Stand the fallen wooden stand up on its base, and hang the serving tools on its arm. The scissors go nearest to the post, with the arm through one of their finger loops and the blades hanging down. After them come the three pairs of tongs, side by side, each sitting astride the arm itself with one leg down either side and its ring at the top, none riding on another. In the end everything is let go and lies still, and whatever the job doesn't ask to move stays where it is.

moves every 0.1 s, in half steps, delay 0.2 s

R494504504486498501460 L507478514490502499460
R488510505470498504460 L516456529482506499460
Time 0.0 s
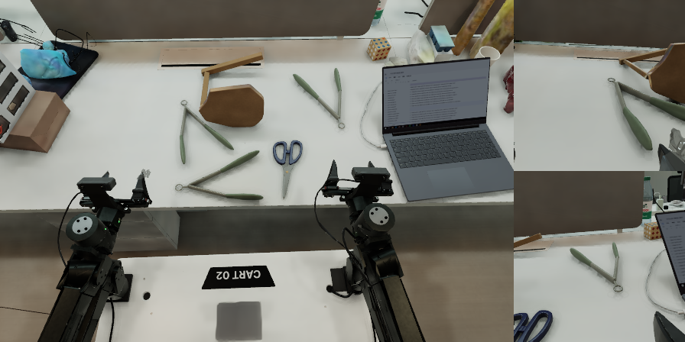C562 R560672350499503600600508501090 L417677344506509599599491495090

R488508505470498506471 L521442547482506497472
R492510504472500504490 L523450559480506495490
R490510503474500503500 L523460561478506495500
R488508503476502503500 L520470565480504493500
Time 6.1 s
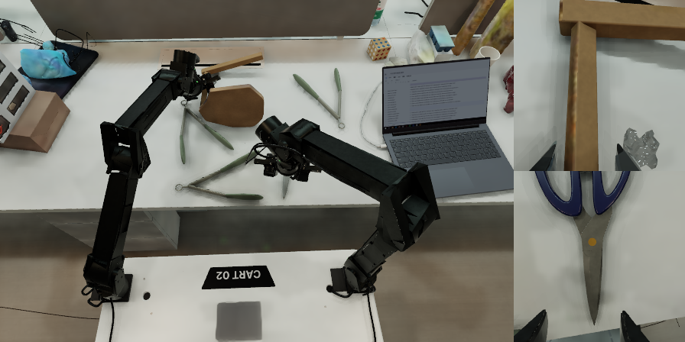C562 R521695353505597524599500483048 L457705441523576561593464510037

L500510500
L500508500
L500508500
L500508500
L500506500
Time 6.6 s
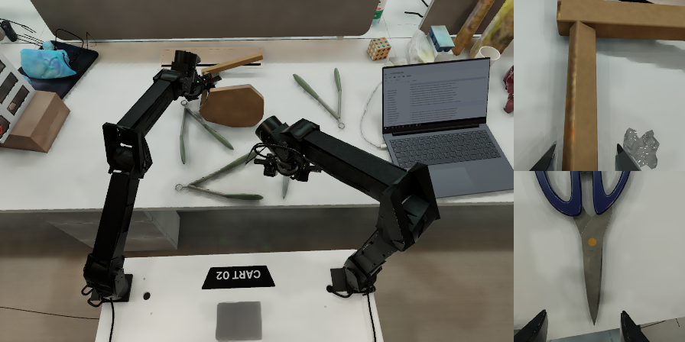C562 R521695353505597524599500483048 L457706441523576560593464510037

hold
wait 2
L496502502500500500495
L494504502500500500495
L496504502500500500494
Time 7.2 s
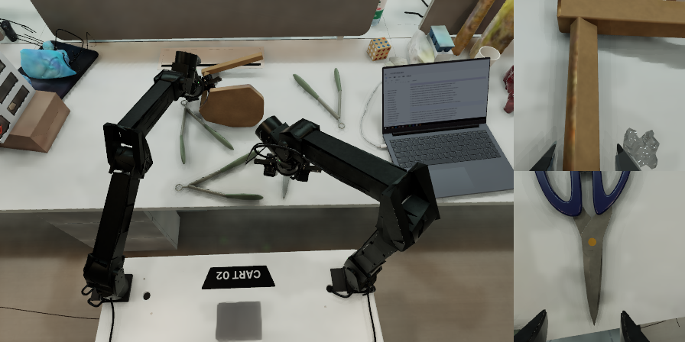C562 R521695353505597524599500483048 L457707441523577560593464511036

L498502500500500500494
L498502500500500498494
L496502502500500498494
L498496502502500498494
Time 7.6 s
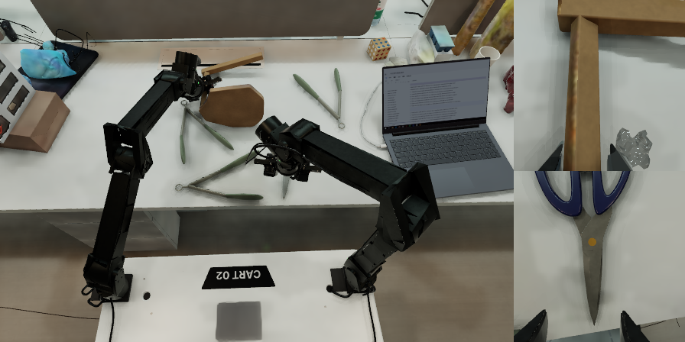C562 R521695353505597524599500483048 L457707441523577560593465511028

L500494502502500500494
L500494500500500500494
L498494500500498500494
L500496502502500500494
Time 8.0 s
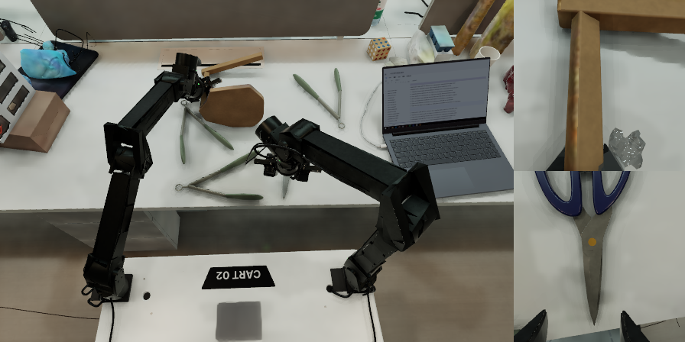C562 R521695353505597524599500483048 L457708441523577559593464511020

L500496502502500500495
L500496502502500500507
L500496502
L500496502
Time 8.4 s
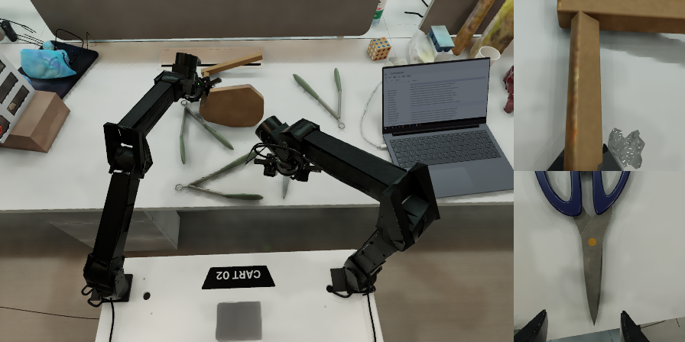C562 R521695353505597524599500483048 L457708441523577559593464511019

hold
L500496502
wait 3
L500482496506504504500
L500468492510508509500
L503458490513514523500
L508456492514518533500
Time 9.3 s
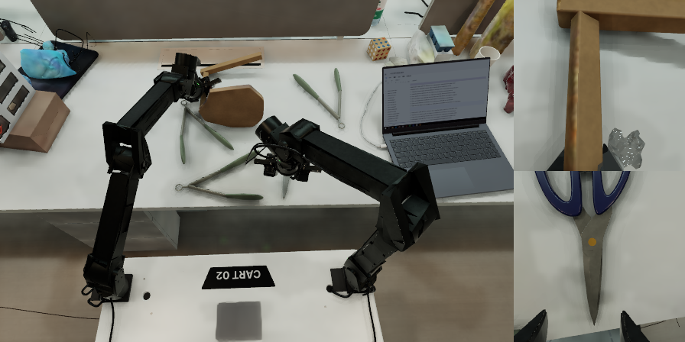C562 R521695353505597524599500483048 L457707440522577560593465510019

L513462491512518541500
L509472488509514545500
L505480484507510546500
L503482484507508546500
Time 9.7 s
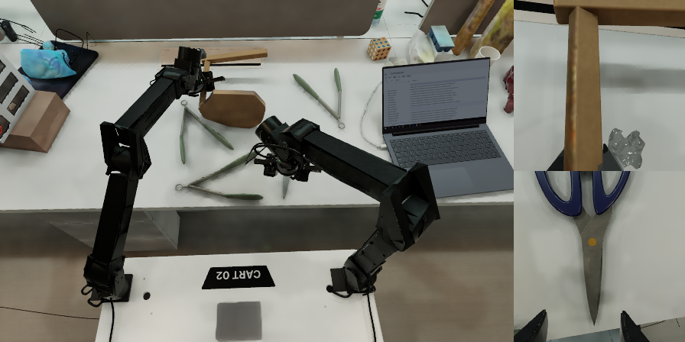C562 R521695353505597524599500483048 L458698440514573567598483499020

L507480482509506547500
L509476480513506547500
L509476476518506535500
L509476476521506525500
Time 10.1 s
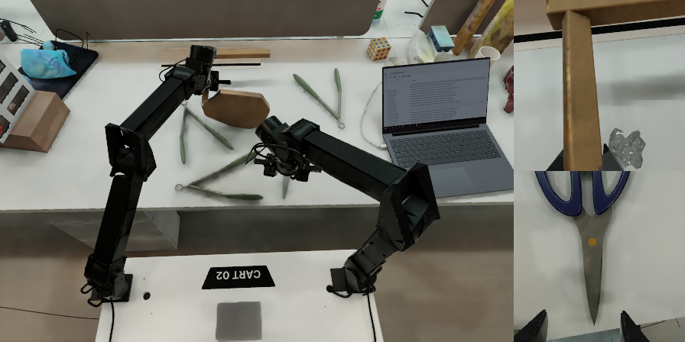C562 R521695353505597524599500483048 L460692439497569573599510495020

L507486486513506513500
L506494496506504506500
L502504498
L500506498
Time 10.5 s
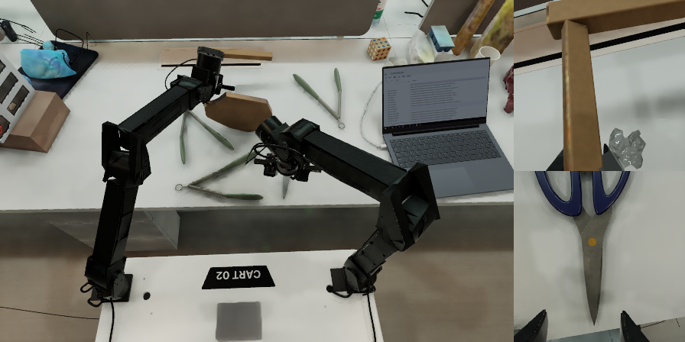C562 R521695353505597524599500483048 L461687435491559580597524494020

L500504498
L500504498
L500506498
L500504498
L500504498
L500504498
L500504498
L500504498
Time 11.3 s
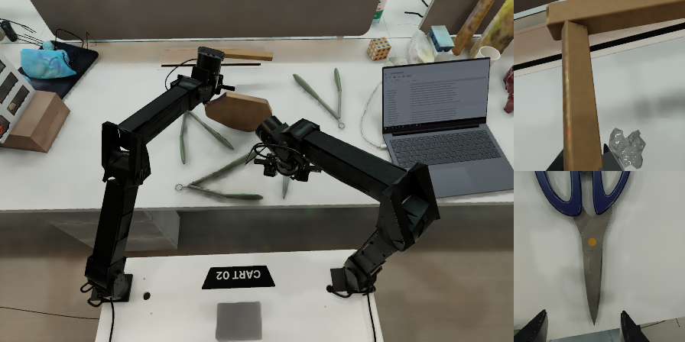C562 R521695353505597524599500483048 L461687435491559580597525493020

hold
L508488492498504500500
L519474485498508500500
L525464477498510498500
L529454478500512492500
L527452476501514488500
L524456471501514488500
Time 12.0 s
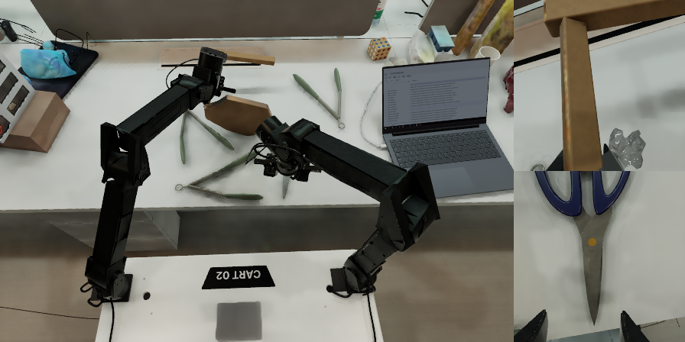C562 R521695353505597524599500483048 L463685432492562578595528488020

L516464471501512490500
L514472473501512490500
L511480479499510490500
L511484491501508490500
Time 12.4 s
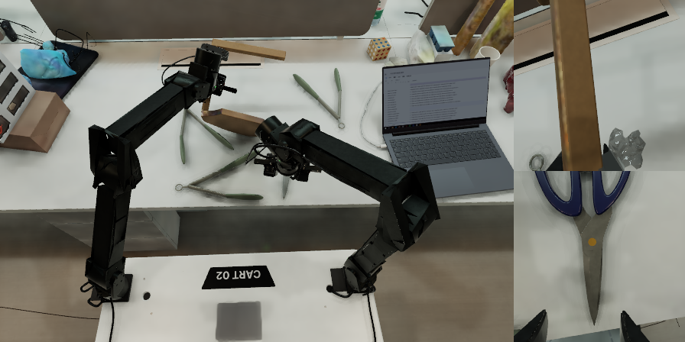C562 R521695353505597524599500483048 L466679426500563578595524481020

L507490490500506492500
L505492488500506492500
L505492488498508492500
L507492488499508490500
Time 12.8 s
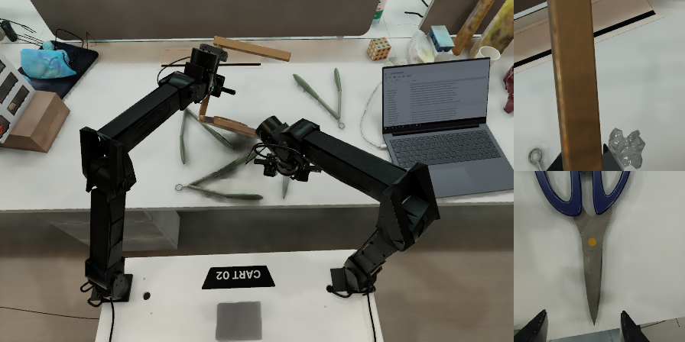C562 R521695353505597524599500483048 L466677423504564577595522476020

L505494488499506490500
L505494488500506492500
L506494494500504492500
L510494501500504492500
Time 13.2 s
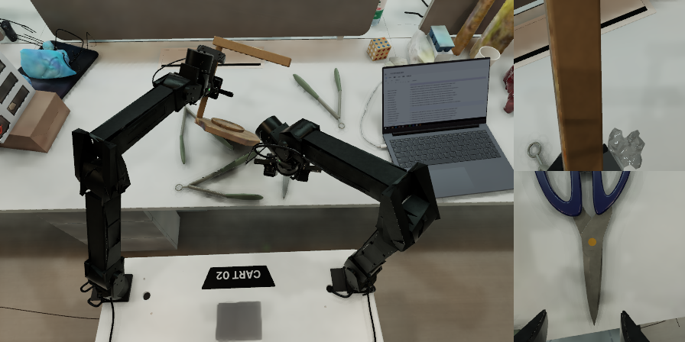C562 R521695353505597524599500483048 L465676420508565576594520473019

L510496503500502492500
L508494504502500492500
L508494504502500492500
L508494504502500492500
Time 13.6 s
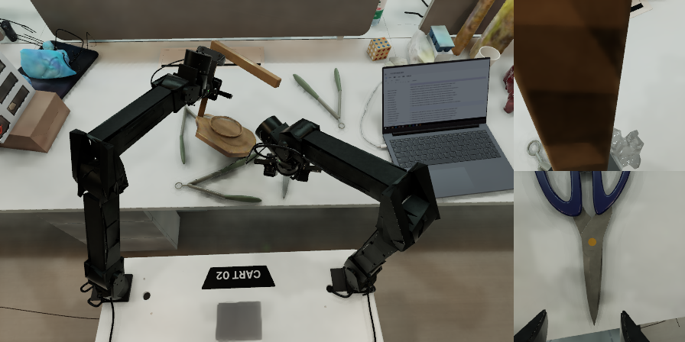C562 R521695353505597524599500483048 L465676419509565575593520471018

L508494504502500492500
L506494504502500494500
L504494504
L502496504
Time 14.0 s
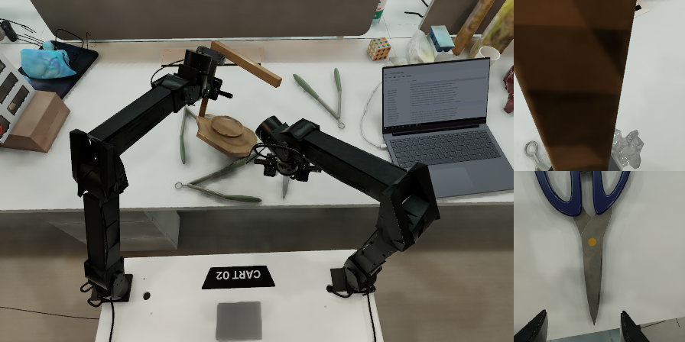C562 R521695353505597524599500483048 L466676419511565575594519470018

L500496502
hold
hold
hold
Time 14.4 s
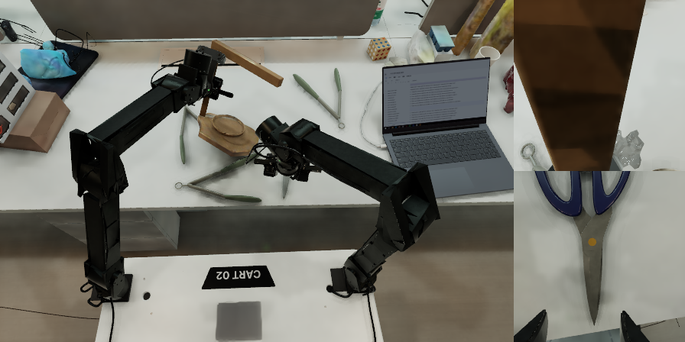C562 R521695353505597524599500483048 L467676420512565575594518470018

hold
L497484518508494494490
L494468534517490489490
L493464556521488485490
L492464570521490483490
L492476576519490485490
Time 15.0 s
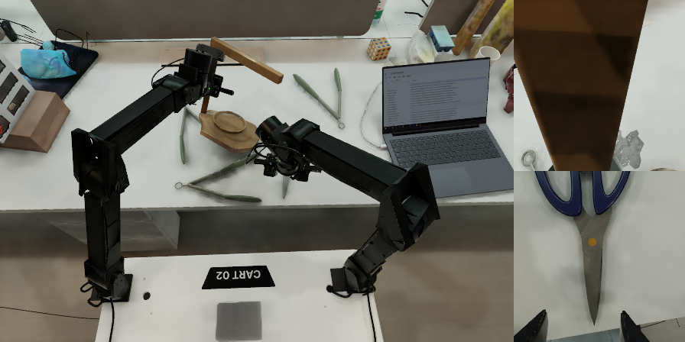C562 R521695353505597524599500483048 L466674423511561579595516474018

L494486574517492487490
L494490572517492487490
L496486570517494487490
L499482544515496491490
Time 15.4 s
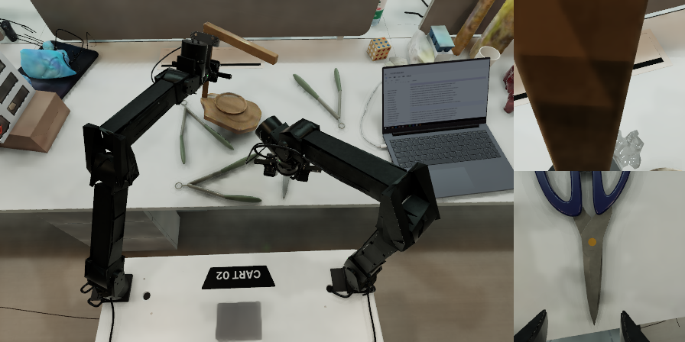C562 R521695353505597524599500483048 L463673437509552585598512482018

L502482538515496489490
L504482540515498489490
L502484542515496489490
L500486530511498491490
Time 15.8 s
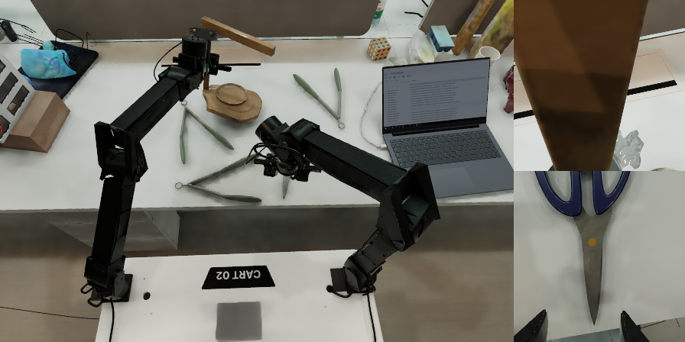C562 R521695353505597524599500483048 L463674446508546588599510486018

L499484524513496491490
L501484522515496489490
L501482522515496489490
L503482518513496489490
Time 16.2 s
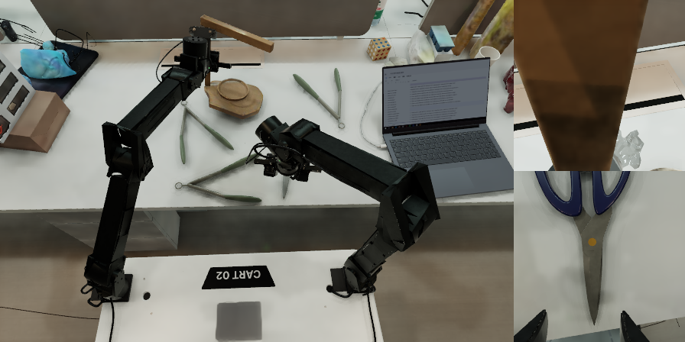C562 R521695353505597524599500483048 L462677452507543590599507488018

L501480518513496491490
L499478518515496489490
L499478518515496489490
L499478514513496491490
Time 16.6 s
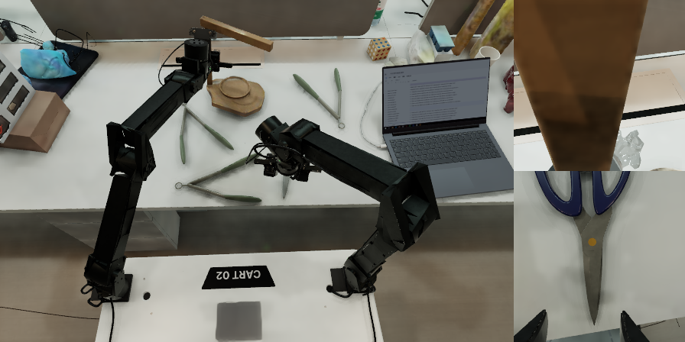C562 R521695353505597524599500483048 L462678454507539592599504490018

L500478508508498494490
L500474504508498494490
L502474504508498494490
L502474504508498494490
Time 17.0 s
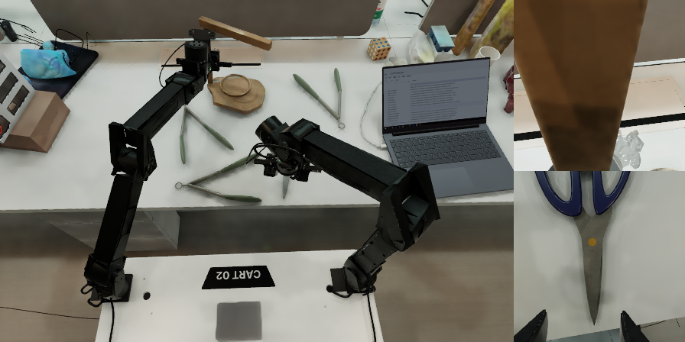C562 R521695353505597524599500483048 L462679456507536593600503492018

L502476504506500494490
L504478502506500496490
L502484502
L502490500
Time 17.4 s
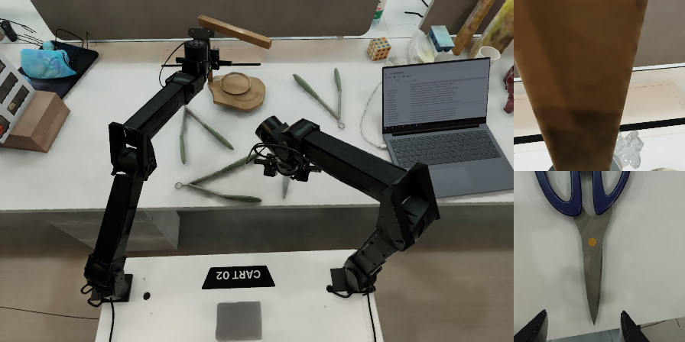C562 R521695353505597524599500483048 L462678456506535593600502492018

L502492500
L502494498
L502496498
L500496500
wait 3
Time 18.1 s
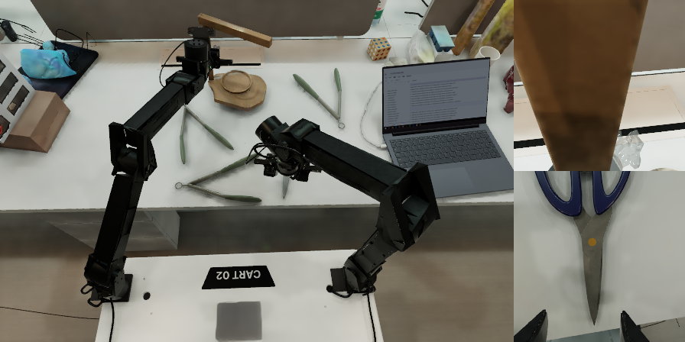C562 R521695353505597524599500483048 L462677457507533594600501492018

hold
L502508498500512496490
L504516498500520492490
L510520499500524492490
L504516500500518494490
L504512500500512496490
L504510500502506498490
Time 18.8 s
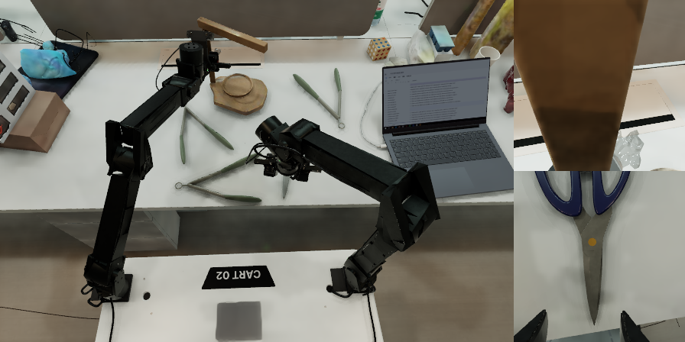C562 R521695353505597524599500483048 L463680456517533593598497483018

L508512498
L508518498500506500490
L506514498
L506510498
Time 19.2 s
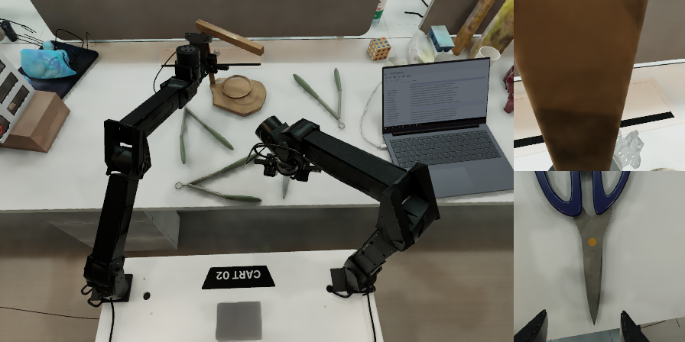C562 R521695353505597524599500483048 L462681457520532593598495480018

L502510498
L500510500
L500508500
L502506500
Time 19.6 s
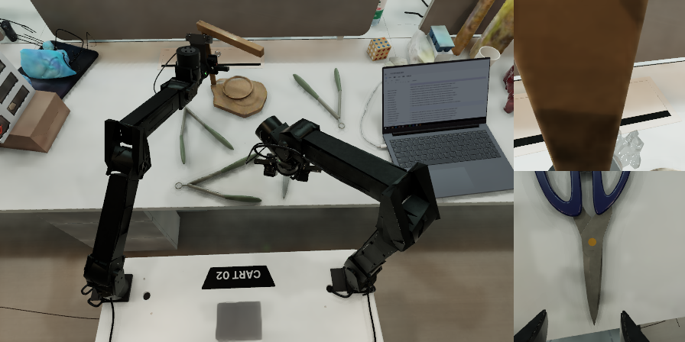C562 R521695353505597524599500483048 L463682456522532592598495479018

L502506500
L500506500
L500504500
L500504500
L500504500
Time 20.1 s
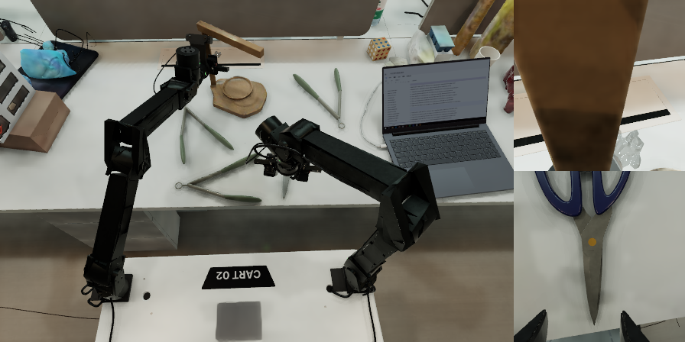C562 R521695353505597524599500483048 L463682456522532592597495478018

L500504500
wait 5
L500504500500500500529
L500502500500500500529
L498508498498498504520
L496520496494498506500
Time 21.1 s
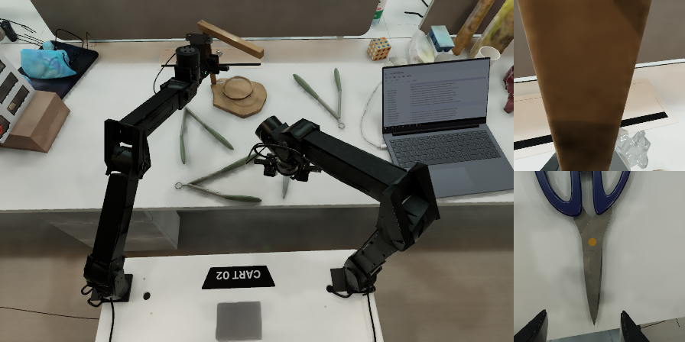C562 R521695353505597524599500483048 L463681456523531592597494478026

L498522496492500506500
L498518496494498504500
L498512498
R502508502 L493502478
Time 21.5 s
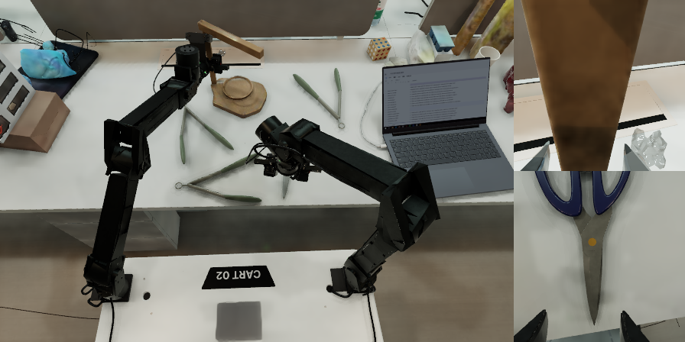C562 R521695353505597524599500483048 L463680457523530592597494477046

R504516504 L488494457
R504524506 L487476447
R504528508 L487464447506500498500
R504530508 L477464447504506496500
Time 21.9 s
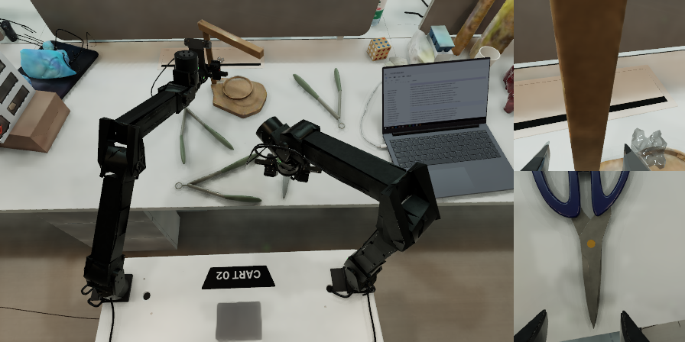C562 R521697353504597525598500482048 L462683450522534591597495478046

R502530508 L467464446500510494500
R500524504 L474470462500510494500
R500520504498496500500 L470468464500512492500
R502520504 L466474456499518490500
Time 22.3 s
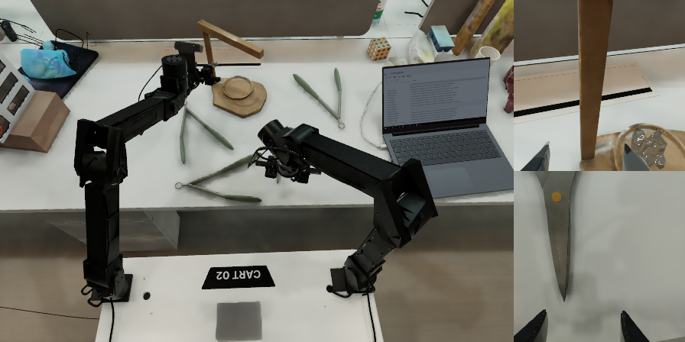C562 R522701354505597525598500482048 L458676440526533591596492475046

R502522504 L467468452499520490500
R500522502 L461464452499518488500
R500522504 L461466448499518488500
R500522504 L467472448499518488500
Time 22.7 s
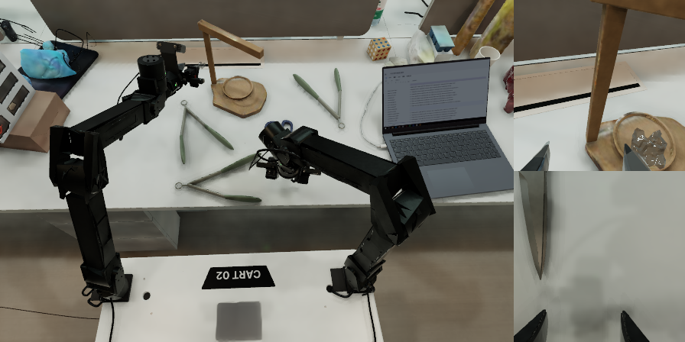C562 R522704355505597525599500483048 L450670431536532588593487466046

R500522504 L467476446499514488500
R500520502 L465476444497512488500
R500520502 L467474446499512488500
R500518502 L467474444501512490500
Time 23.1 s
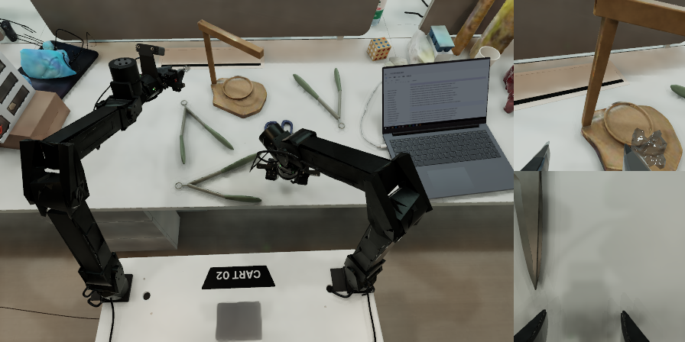C562 R522708356505597525599500484048 L443664421546530584589480458046

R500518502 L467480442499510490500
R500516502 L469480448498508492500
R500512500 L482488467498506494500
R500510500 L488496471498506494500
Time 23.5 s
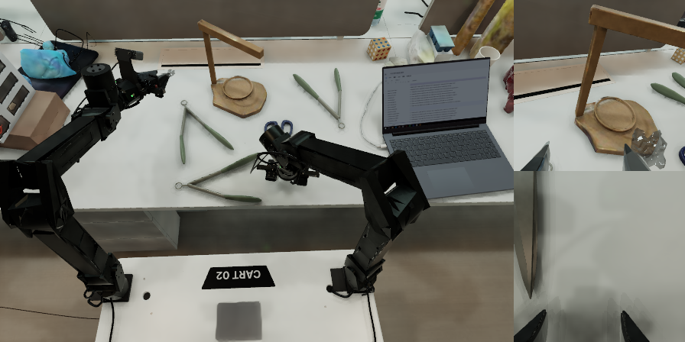C562 R522710357505597525599500484048 L435657410552526581585475453046

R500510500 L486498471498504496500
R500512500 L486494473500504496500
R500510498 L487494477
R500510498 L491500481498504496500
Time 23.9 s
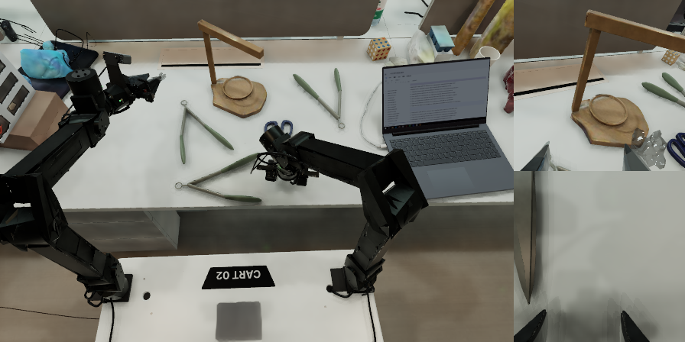C562 R522711357504597525599500484048 L432654404554524581583473452046

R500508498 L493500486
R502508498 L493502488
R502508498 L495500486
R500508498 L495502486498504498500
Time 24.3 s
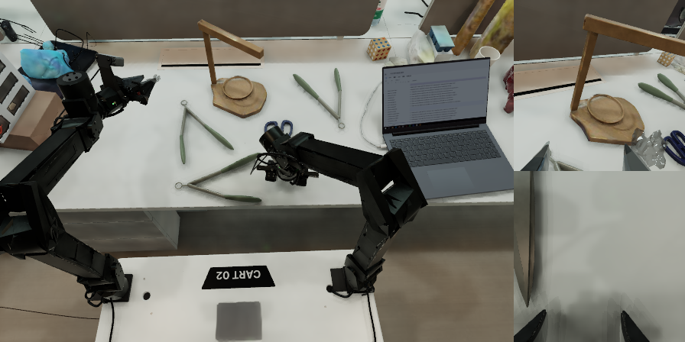C562 R522712357504597525599500484048 L430653401555522580583473451046

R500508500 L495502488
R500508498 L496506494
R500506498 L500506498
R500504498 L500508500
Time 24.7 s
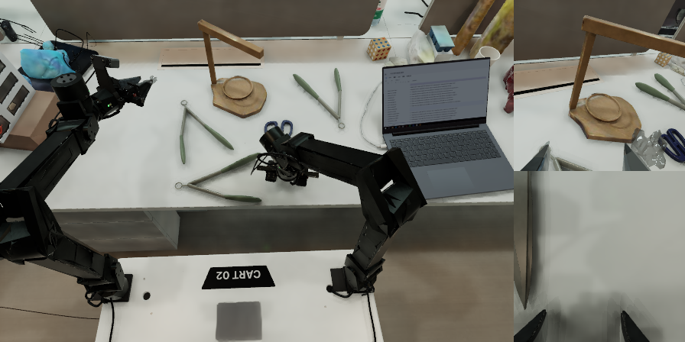C562 R522712357504597525599500484048 L429652399556522580582472450046

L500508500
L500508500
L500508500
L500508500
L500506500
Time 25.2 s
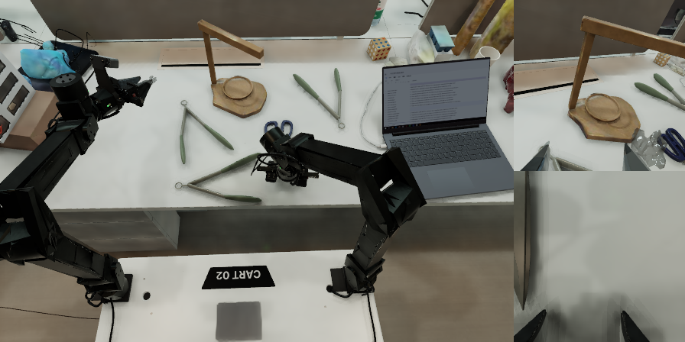C562 R522713357504597524599500484048 L428652399557522580582472449046

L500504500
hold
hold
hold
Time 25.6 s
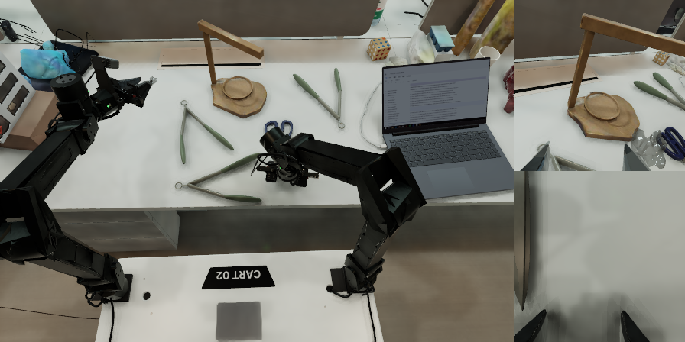C562 R522713357504597524599500484048 L428652399557522579581472449046

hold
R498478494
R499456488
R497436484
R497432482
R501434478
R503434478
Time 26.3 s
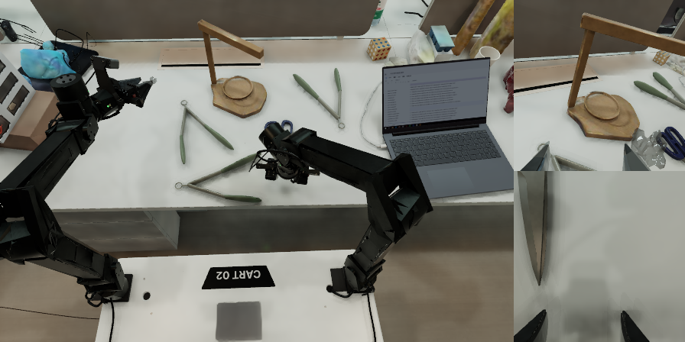C562 R522706356504597524599500485048 L428652399557522579581471449046

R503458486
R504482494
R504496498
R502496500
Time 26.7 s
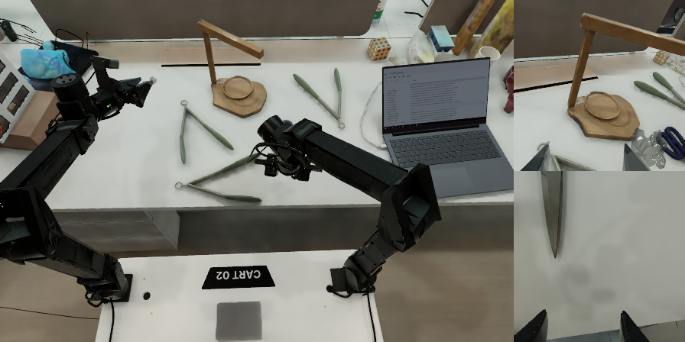C562 R521695353503597524599500485048 L428652399557522579581471449046

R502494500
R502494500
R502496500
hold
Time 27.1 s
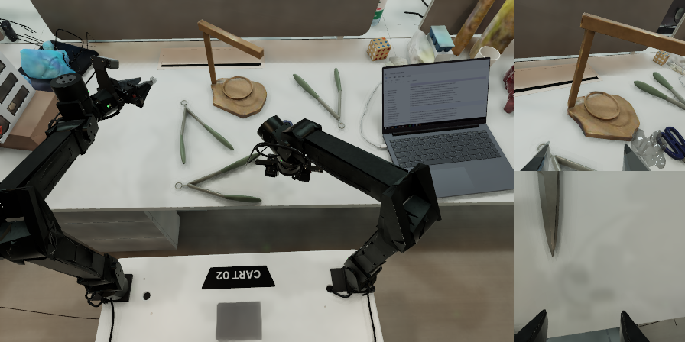C562 R521695352504597524599500485048 L428652399557522579581471449046

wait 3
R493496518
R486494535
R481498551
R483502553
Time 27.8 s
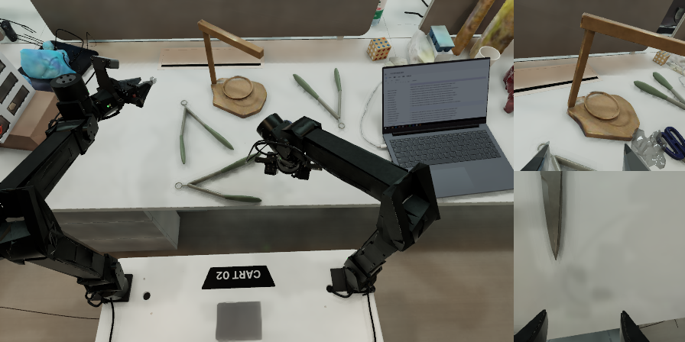C562 R520694355504597525599500484048 L428652399557522579581471449046

R485502547
R490502537
R492504528
R493506524
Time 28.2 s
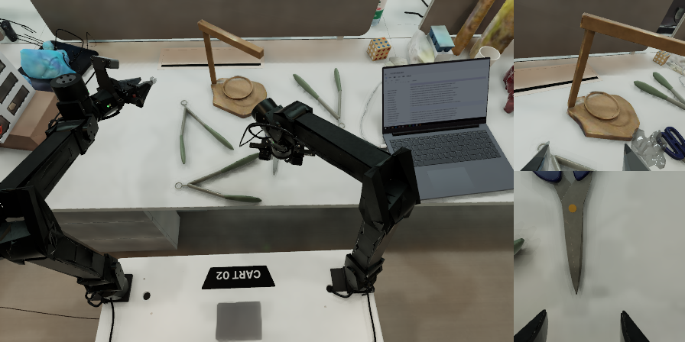C562 R517693365505597525599500483048 L428652399557522579581471449046

R493506518
R495506516
R495506514500496502500
R495506514
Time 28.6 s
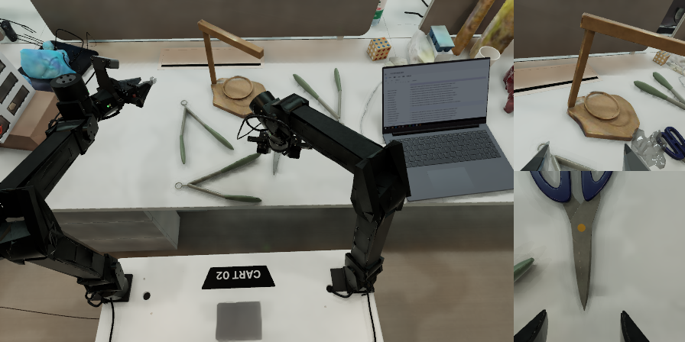C562 R516694369505597525599499483048 L428652399557522579581471449046

R493504516
R493504516
R496504508
R498504502
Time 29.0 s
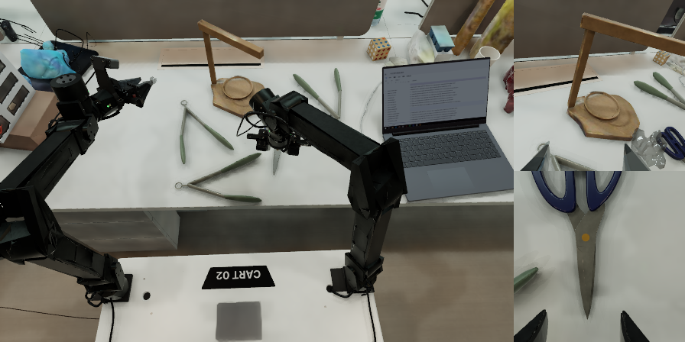C562 R516694371504597525599500484048 L428652399557522579581471449046

R498504502
R498504502
R498504500
hold
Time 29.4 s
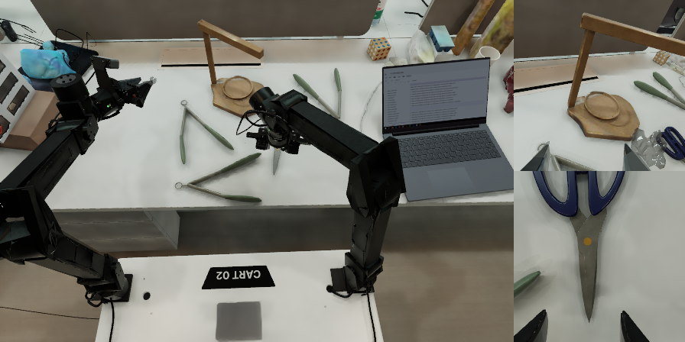C562 R515694373504597526599500484048 L428652399557522579581471449046

hold
hold
R500528508500500500495
R501552516500502500495
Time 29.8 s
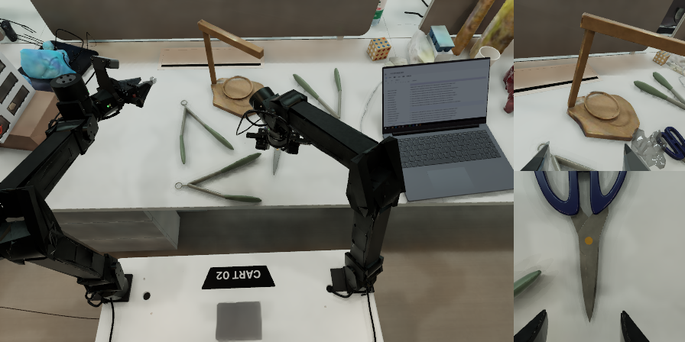C562 R515694372504597525599500485048 L428652399557522579581471449046

R501544512
R499534512
R497532512
R501538510
